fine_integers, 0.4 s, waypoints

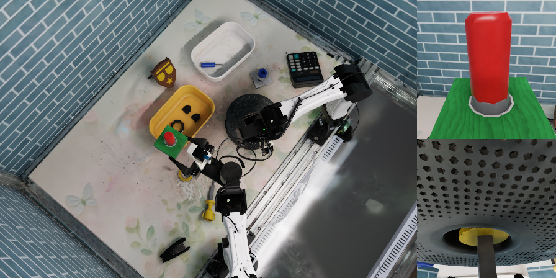R 220 -106 107, 43 -26 -87, 50 86 -1, 41. L 310 173 317, 99 10 0, 10 -99 2, 72. Camera 72 344 1417, 17 -21 -96, -79 -62 0
22016,-10567,10660,6807,25430,-1972,4061,30998,17259,31679,-21779,-1369,-21788,7174

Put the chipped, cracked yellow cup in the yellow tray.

22259,-10431,10373,6804,25418,-1929,3655,30997,17256,31673,-21782,-1356,-21773,3095
